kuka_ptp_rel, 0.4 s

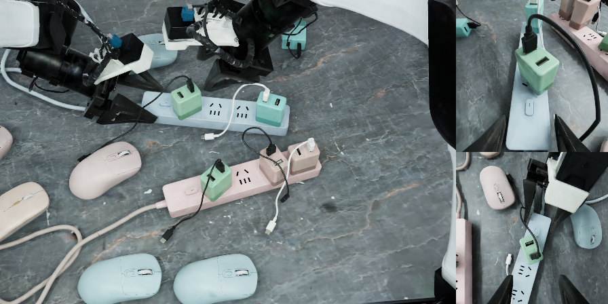R joints 26 114 88 -44 -31 -66, 364 -27 120, 4 59 -81, 99 10 13, 47. L joints -13 135 89 -43 60 88, 380 66 30, -18 -85 -50, -98 21 0, 57. Camera -119 -12 724, 50 -4 -87, -9 -100 0

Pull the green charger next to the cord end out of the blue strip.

R: PTP_REL {A1 0.46, A2 3.02, A3 2.11, A4 -0.37, A5 -1.22, A6 0.46}
R: GRIP(47.9)
L: GRIP(55.5)
